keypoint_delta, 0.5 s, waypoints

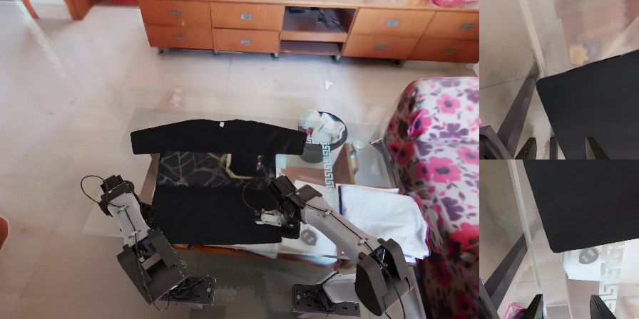R 154 879 315, -3 100 4, 19 -4 98, 41. L -311 882 323, 0 100 6, 31 -5 95, 41. Camera 975, 0 83 56, 100 0 0

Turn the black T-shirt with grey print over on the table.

R474537494524496491495502484 L486533490487505483516497486
